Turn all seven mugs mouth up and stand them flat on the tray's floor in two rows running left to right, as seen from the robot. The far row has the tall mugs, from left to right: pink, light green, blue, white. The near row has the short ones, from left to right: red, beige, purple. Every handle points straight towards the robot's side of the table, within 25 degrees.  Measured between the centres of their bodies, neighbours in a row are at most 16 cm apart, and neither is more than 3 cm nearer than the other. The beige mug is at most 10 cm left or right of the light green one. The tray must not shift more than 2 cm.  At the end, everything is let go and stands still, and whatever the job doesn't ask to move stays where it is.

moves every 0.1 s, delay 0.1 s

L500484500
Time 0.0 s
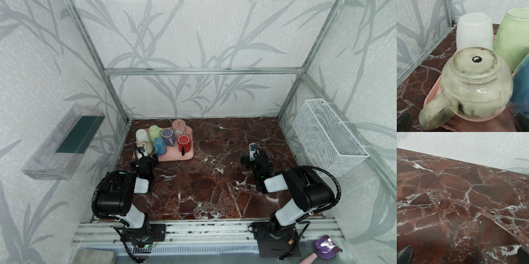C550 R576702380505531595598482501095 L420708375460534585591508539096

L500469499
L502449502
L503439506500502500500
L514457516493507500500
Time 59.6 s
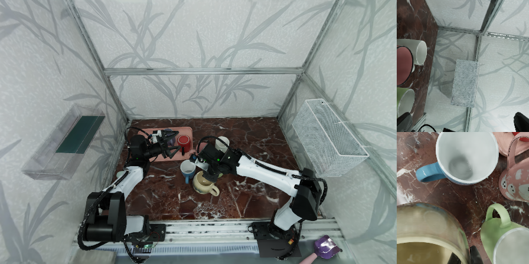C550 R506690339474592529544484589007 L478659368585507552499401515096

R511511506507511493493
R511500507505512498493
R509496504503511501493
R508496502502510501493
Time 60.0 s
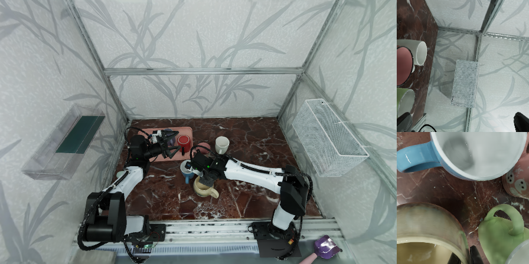C550 R506697340486593534541474588007 L478659368585507552499401515096

R508497501501510501493
R508497500501510501493
R508497500500509501493
R507498499500507501493
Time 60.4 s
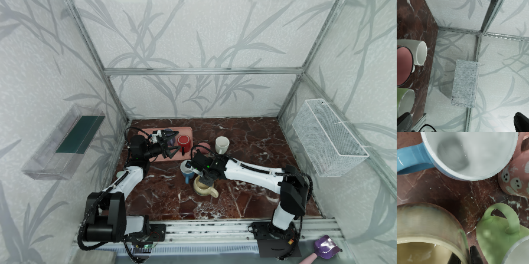C550 R507696341487592536544473586007 L478659368585507552499401515096

R506497498499505501493
R504497498
R502495498
R500495499
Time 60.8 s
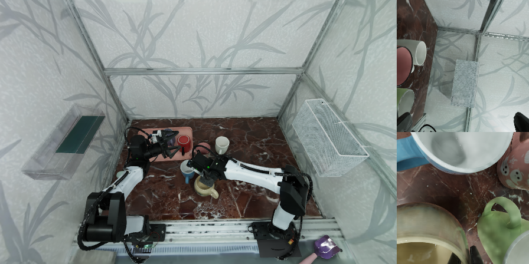C550 R508697341490593536548473583007 L478659368585507552499401515096

R499495499
R499496500
R499498500
hold
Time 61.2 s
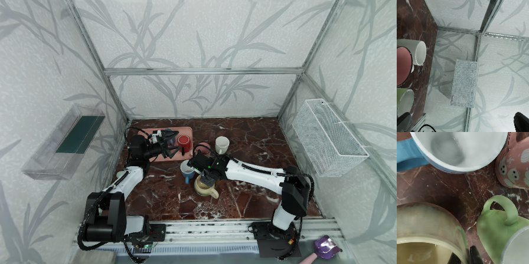C550 R508696340489593536549473583007 L478659368585507552498401515096

hold
R499508499
R500516499
R500524499
R498527500
R494522502
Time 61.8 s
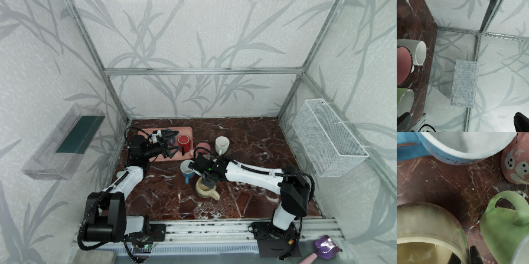C550 R510701339490593535548473583007 L478659368585507552498401515096

R492519504
R492513504
R493511504
R494509502
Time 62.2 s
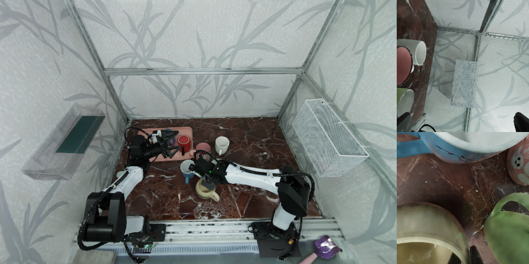C550 R510704340489592536549473583007 L478659368585507552498401515096

R495509502
R497510501
R497510502
R497510501
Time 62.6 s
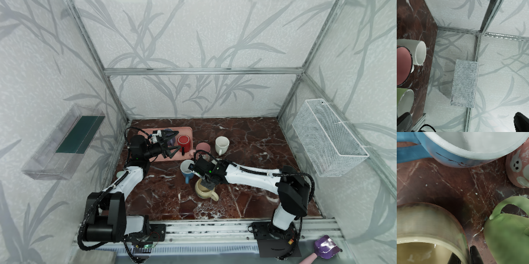C550 R509704340487592537549473583007 L478659368585507552498401515096

R499509500
R500506499499499498517
R500503499500499499517
R501484499500500499514 L509506500507506509460
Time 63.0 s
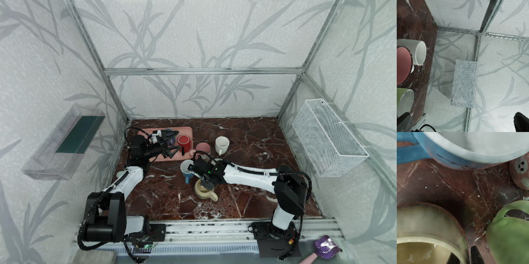C550 R508706340488592537549473583015 L478659368585507552498401515096

R503468498 L517511500515512517460
R514451504501503502500 L527518502524518528460
R526441510502506506500 L531523503530523534477
R549442519506512513500 L533529501532525539486
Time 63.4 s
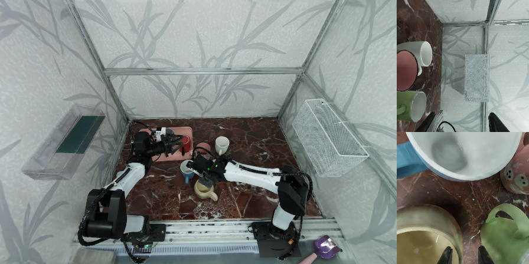C550 R509696342485591538551474582023 L485661368589515543519402495037

R563445528508517519500 L533535499533526541500
R570454531509519522500 L531538498533526542500
R567461532509519524500 L529541498533526543500
R560463534510518526500 L526542499534526543500
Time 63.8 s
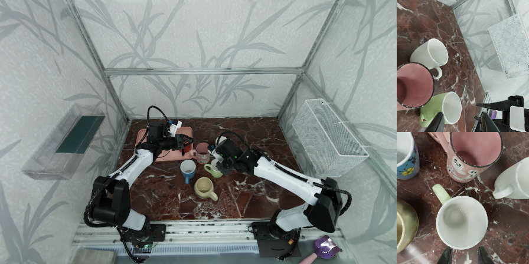C550 R529680352477583551572479567023 L495668368589534530544420460035

R557462535511517527500 L525541500534525544500
R549463531512514525500 L523541501534525544500
R541464528511511524500 L523539503534525544500
R519476516508504516500 L519536505532523541500
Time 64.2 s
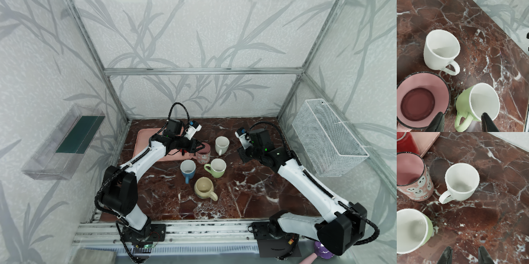C550 R554667366473568568591495542023 L507679368575561525553467422035

R503486507505499510500 L515533507530521539500
R493494499502496506500 L504525507520513528500
R493497497501497504500 L497517508512507518500
R496498497501498503500 L492510507505503510500
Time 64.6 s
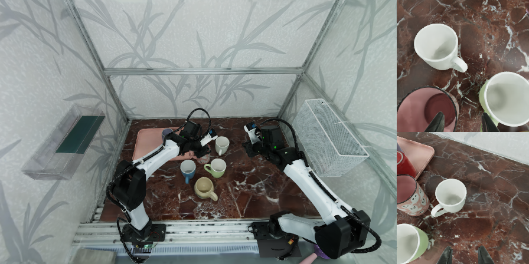C550 R556664368469564570591500541023 L512685368562573529542500409035

R497499497 L493507507502501506500
R499498498 L496506505500501504500
R499497499 L497505505499500503500
L498505504
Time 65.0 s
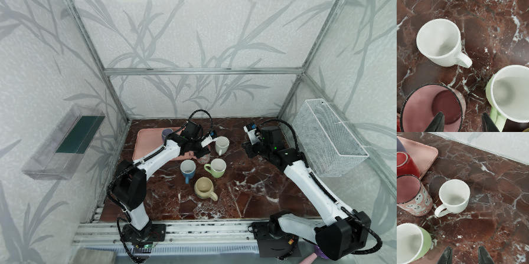C550 R555664368466562570590501543023 L511686369558575531540506409035

L498504502
L499503500
hold
hold
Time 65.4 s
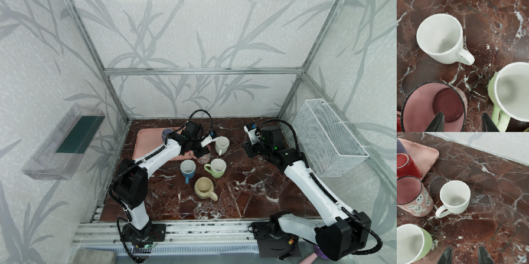C550 R555664368466562570591502542023 L510688369557577530541506409035

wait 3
L504507502499502499500
L508515503497503499500
L509526503496504500500
L510532502495505500500
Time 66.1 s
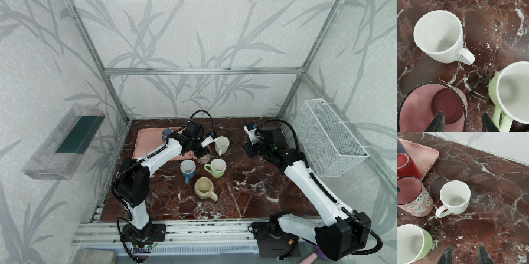C550 R555664368466562570591502542023 L511692370556579527540503408035

L507529500495504501500
L504526499495503502500
L502515498497502501500
L502505499
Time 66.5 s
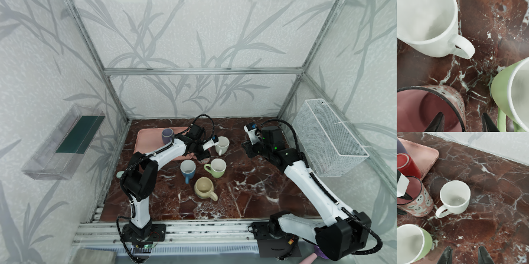C550 R555664368466562570591502542023 L512701370553582522538500408035

L503499499
L503498499
L503498499
L503498498
L503498498
L502498499
L502499499501501499465
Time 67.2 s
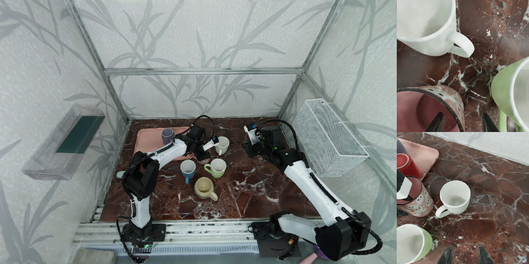C550 R555664368466562570591502542023 L512702370554582520537499407035

L501499500501501499465
L501500500500501499486
L500501499500501500493
L503483503503500498493
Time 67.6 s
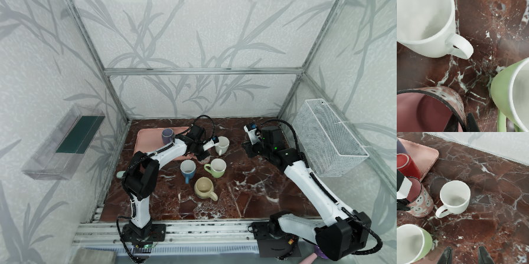C550 R555664368466562570591502542023 L512702370554581520537499407008

L506465508506500496493
L505442507506500496493
L506419508507500496493
L503405508507499495493
L499403505506499496493
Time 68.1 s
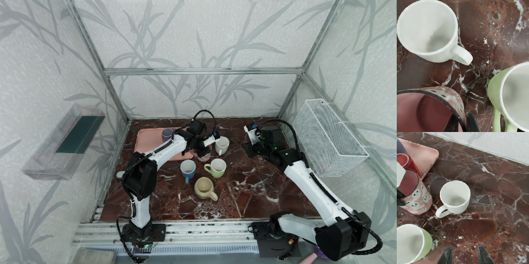C550 R555664368466562570591502542023 L514687373555580522537500407008

L476420511505492497493
L456438519503484498493
R482506507500500500540 L434457532502475498493
R465512515499500500540 L421459540503470498493
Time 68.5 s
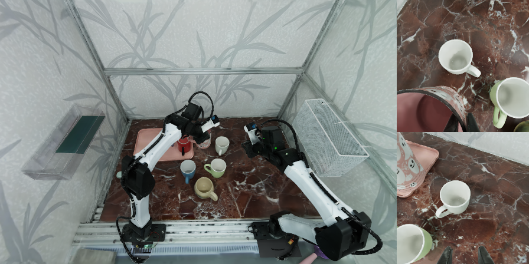C550 R555664368466562571591502542032 L508669377556578528543502410008

R443519526499499501540 L420450545508467496493
R435523535500501501533 L422440547513467495493
R431519540502503502524 L425439547514467495493
R430515542504504503508 L425441547514467495493
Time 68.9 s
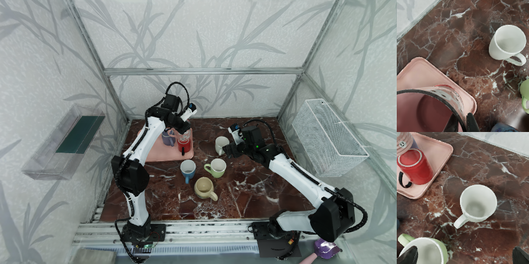C550 R537672372463566565588502548091 L483664391544579543569500428008

R429512544505505504500 L424459548513467496493
R429513543504505504500 L424482551511467496493
R429516542504504503500 L423505553509466497493
R429519540503504503500 L423512557510466497493
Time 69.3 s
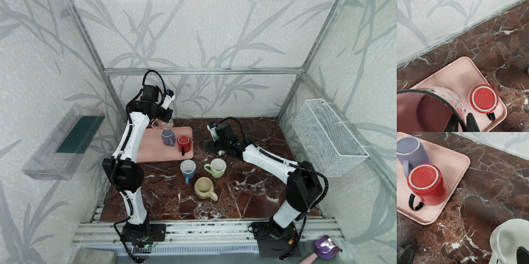C550 R509679385462564566588503548095 L457657406528573562590501457008

R429522538502503502500 L422512560512465497493
R429524537501503502500 L421506561515465497493
R436524532 L423503558514466498493
R445527527 L425501553513467499493
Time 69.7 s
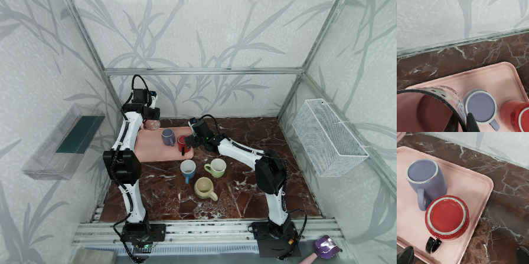C550 R485684397459560568587505548095 L435670420510574567599498488008

R469525515498503498500 L444509540506474500493
R488521506497503497500 L462516527500481501493
R502518500497502496500 L480522514494488501493
R503514502498502497500 L489527504490492501493
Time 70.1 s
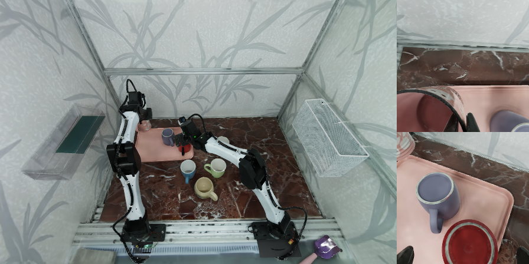C550 R476687401459560568588506548095 L422682429498577564600497506008

R502513502499502497500 L494515500493494501493
R502512502499502497500 L494500498498495502493
R501512502499501497500 L494485501502496503493
R501511501 L494476504506496504493
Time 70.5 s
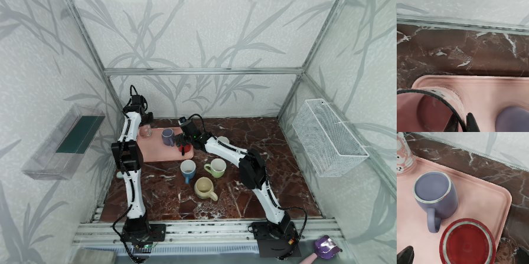C550 R477688401461561569588504547095 L421693428499585553599496509008

R500508500 L493475506507496504493
R500503500 L494479506506496504493
L494479506506497503493
L496480506506498503493
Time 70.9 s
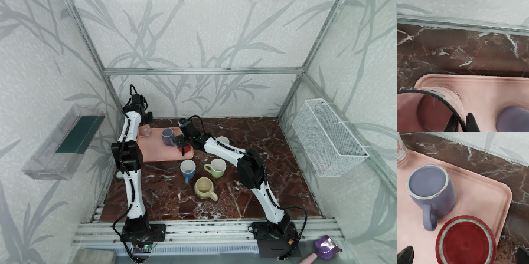C550 R477690401462563568589503546095 L421691428497584554599497511008

L498486504505499502493
L500491501
L501493500
L501494498
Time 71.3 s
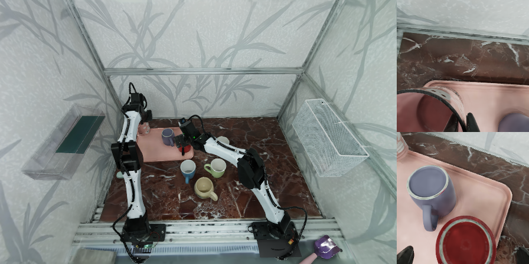C550 R477690401462562568589503546095 L419689430494582557599499512008

L501494498
L501494498
L500495500
hold
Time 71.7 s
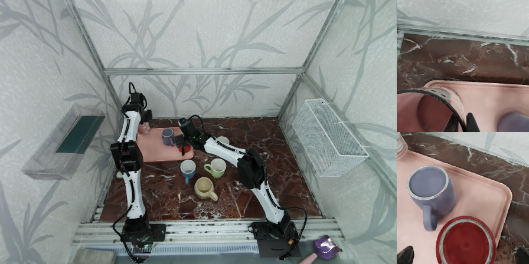C550 R477690401462562568589503546095 L420687429494581558599499512008

hold
L500502500
L500502500
L500502500
L500502500
L500502500
L500502500
L500502500
hold
R498508505501501501500 L501512499
R496516509503502500500 L501521498498500500493
R495527512502503500500 L501530498
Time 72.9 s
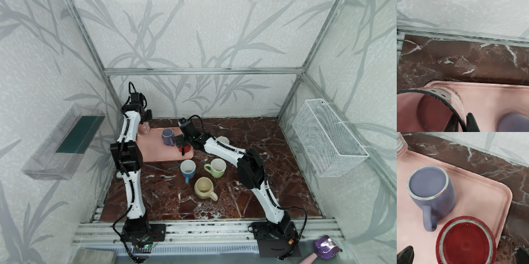C550 R476691402462562569589503546095 L420690429494582557599499512008

R496535513502504499500 L501529500
R497532509500503499500 L501520502
R498525505500502499500 L500510504504500500493
R499510503 L500498506505500500493
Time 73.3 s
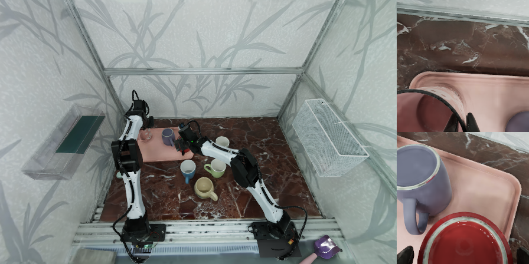C550 R476705403466565568590501545095 L420700428494584554599499512008

R498499504 L500498504503500500493
R499496503502501502500 L500498502
R499496502
R500497502
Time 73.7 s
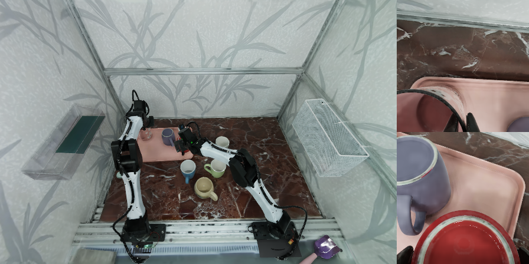C550 R475705404466564568590501545095 L420700429494583556599498512008

R500498502
R500498501
hold
R501500500500501501460 L500499499501500500517
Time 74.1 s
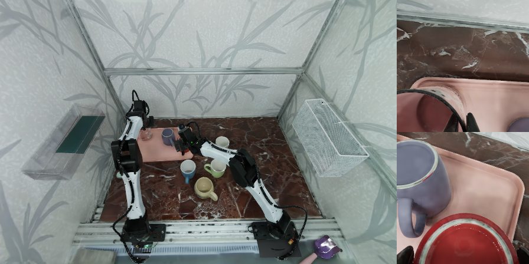C550 R475705404465563569590501544095 L420701429494583556599498512008

R501502500499501500460 L500499499501500500517
R501503500499501500460 L500499500500500500514
R501503499499500500460 L500510496497500500500
R497490503502500503460 L501510493493500499500
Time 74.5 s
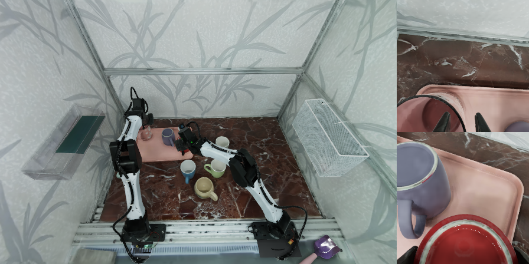C550 R475704404465563569590501544085 L420694431494578562599498512023

R493477507504500505490 L501499492492500499500
R495463505504500508490 L511484485492499491500
R497449504503501512490 L521478479493499483500
R504438499502501525490 L538487464489499470500
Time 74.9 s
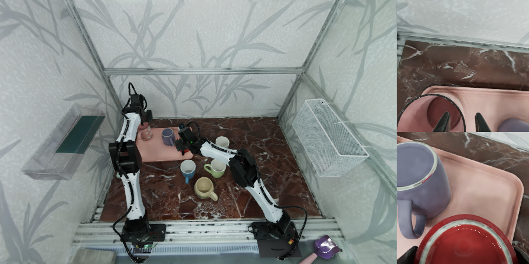C550 R475704405465563569590502543085 L421685430496577563599494513023

R510427494502501537490 L551484453489499459500
R516417489501501550490 L560474448491499452540
R516408493503502558490 L564468448492499449540
R512401495506502564490 L566467452493499447524
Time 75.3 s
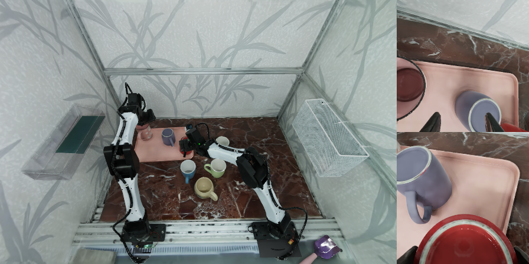C550 R482701399454560566589525538085 L434678418522578559592464515052

R511397494507502566490 L566469456493499447500
R511393491507502567490 L566469458493499446500
R512388487508502568490 L564464460494499446500
R515384484508502568490 L565459462495499446500
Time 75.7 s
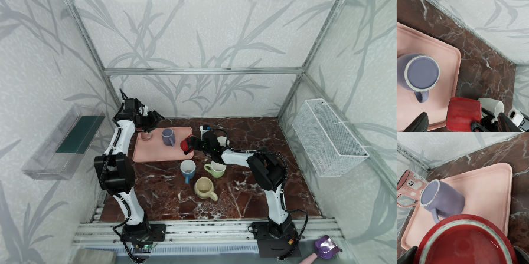C550 R491694397439539569570567525085 L452667403554562557564426521065

R519381481509502568490 L565454463496500446500
R522385481509502563490 L559454467497500450500
R525390480509502559490 L552454471498500453500
R519404485511501544490 L533464485499501467500
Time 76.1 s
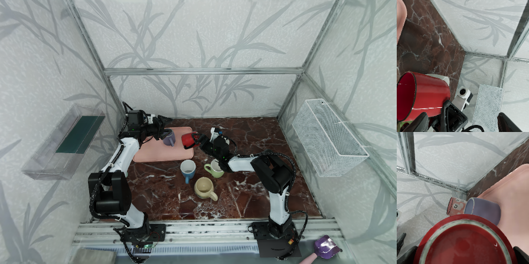C550 R497682392433510574530594515085 L470656389575532558521406526065

R514417489513500532490 L518475496500501479500
R510429492514500521490 L506484504500501489500
R509439492513500515490 L503497502499501494500
R508445492513500512490 L502504501497501497500
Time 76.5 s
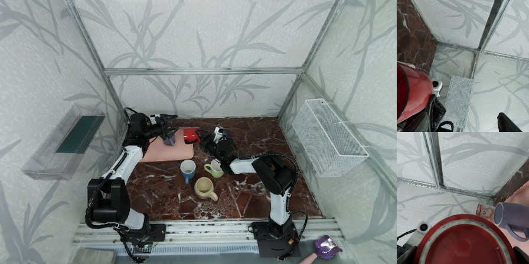C550 R499673391434495575508599514085 L476646387580513559500403523065

R508447492513500511490 L502508500497502498500
R507450493512500510490 L501509500497501499500
R506461495510500508490 L501509501497501500500
R504478497506500505490 L501508501
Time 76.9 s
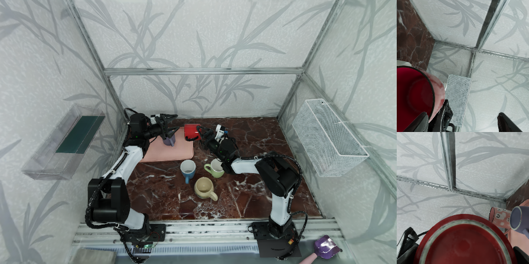C550 R500664390435485575501598521085 L477646386581512558498403524065

R501494500503500501490 L500506502
R499504501 L500506502
R498506502 L500505502
R498507502 L500502501
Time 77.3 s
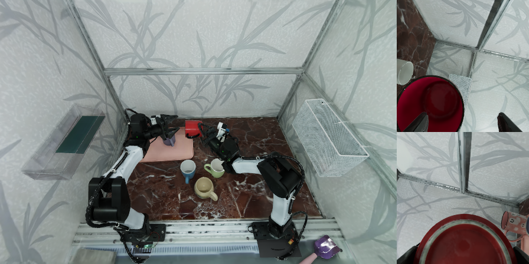C550 R501658389436478574497597526085 L477647387581513557498403525065

R498507501
R498507501
R498506501
R498506501 L500498501
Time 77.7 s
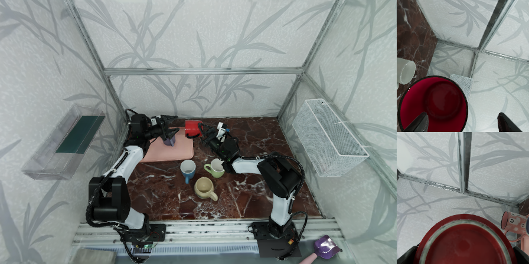C550 R501658389436478574497597526085 L477648387581514557498404527065

R499506502 L500497501
R499506502 L500497501
R499506502 L499497501
R499505501 L499497501
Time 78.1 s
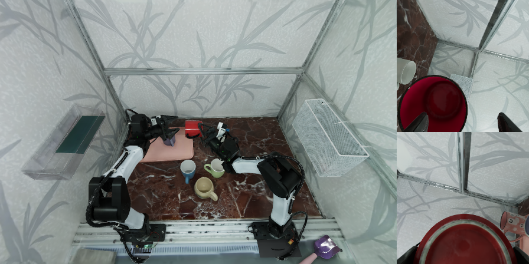C550 R501659389436479574498597526085 L477648387581514557499404526065

R499504501 L500497501
R499503501
R499503501
hold
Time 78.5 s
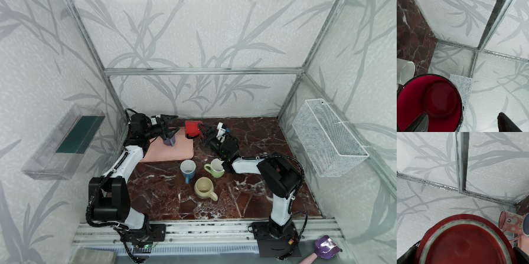C550 R501660389436480574499597525085 L477648387581514557499403526065

hold
R500498500
R500497500
R500497500
R500497500
R500498500
R500498499
R500497500
R500498500 L507502503500500499500
R500498500 L514504507499501499500
R500498499 L523506511
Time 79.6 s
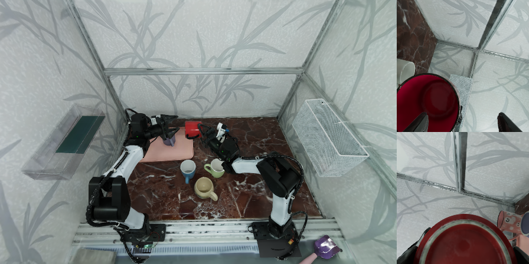C550 R501660389436481574499597525085 L477649388581514557499403526065

R500498500 L531505512499501498500
R500498500 L530502510
R500498499 L526499509
R500498500 L514496506501497498500
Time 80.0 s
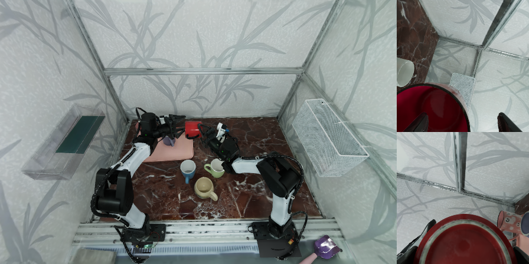C550 R501660389436481574499597525085 L487651390583515554499404528065

R500498500 L506495505501497498500
R500498500 L501495503501498499460
R500498500 L500496502501498499460
R500498500 L501497501500499499460
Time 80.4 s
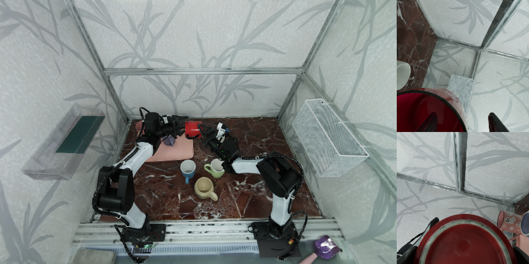C550 R501660390436481574499597525085 L489651391582514556499404527037

L501498501500499499473
L501498500500500499483
L501498500503500500492
R499500499498499502490 L501497500504501501492
